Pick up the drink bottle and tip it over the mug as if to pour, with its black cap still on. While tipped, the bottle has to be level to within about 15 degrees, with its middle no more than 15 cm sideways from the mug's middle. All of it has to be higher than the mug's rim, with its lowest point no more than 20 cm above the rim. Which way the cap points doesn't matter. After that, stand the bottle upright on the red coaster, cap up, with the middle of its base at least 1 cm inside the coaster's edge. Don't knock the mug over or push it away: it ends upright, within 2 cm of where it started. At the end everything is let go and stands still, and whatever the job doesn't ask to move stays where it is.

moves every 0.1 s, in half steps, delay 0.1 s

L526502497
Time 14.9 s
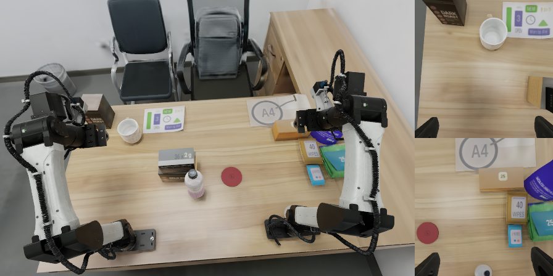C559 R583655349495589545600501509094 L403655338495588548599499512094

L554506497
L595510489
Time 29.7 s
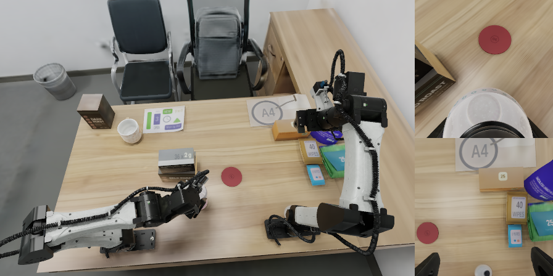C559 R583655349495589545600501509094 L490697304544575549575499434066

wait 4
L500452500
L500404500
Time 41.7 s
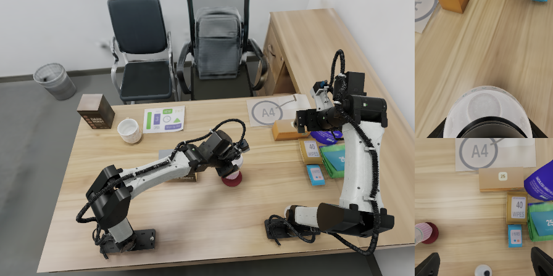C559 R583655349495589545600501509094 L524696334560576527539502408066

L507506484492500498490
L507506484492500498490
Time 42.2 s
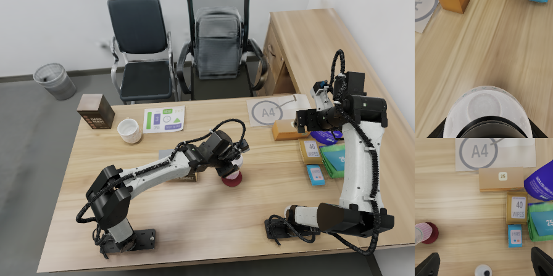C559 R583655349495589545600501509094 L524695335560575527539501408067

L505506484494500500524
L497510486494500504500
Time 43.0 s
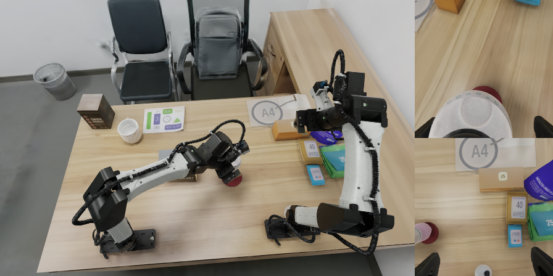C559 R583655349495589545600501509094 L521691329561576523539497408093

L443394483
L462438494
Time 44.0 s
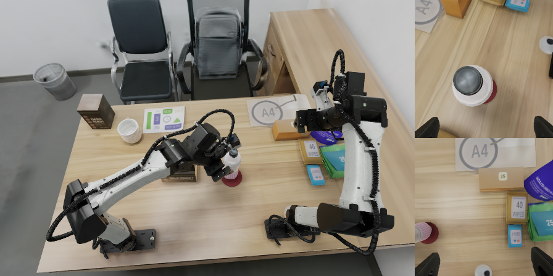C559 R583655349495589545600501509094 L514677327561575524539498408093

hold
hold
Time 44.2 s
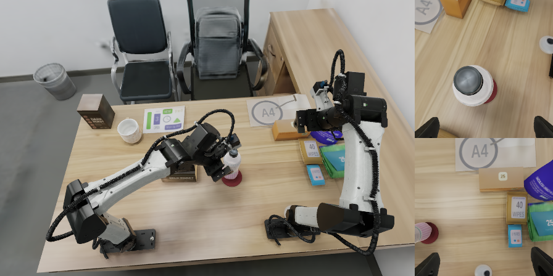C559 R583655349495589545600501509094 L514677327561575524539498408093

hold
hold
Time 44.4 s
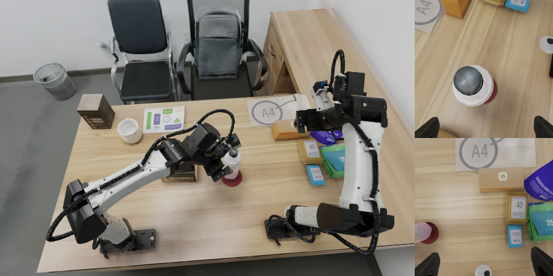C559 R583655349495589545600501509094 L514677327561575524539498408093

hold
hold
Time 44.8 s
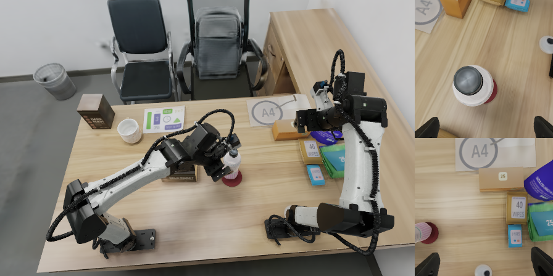C559 R583655349495589545600501509094 L514677327561575524539498408093

hold
hold
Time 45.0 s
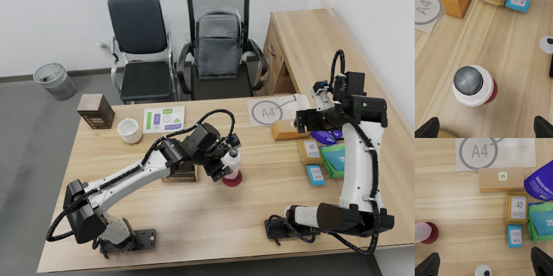C559 R583655349495589545600501509094 L514677327561575524539498408093

hold
hold
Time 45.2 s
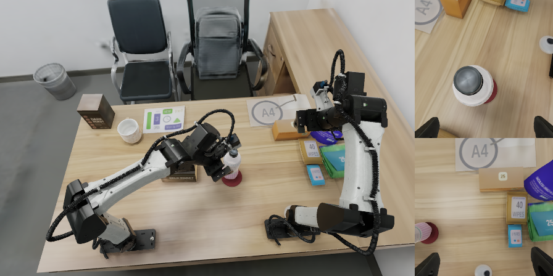C559 R583655349495589545600501509094 L514677327561575524539498408093

done
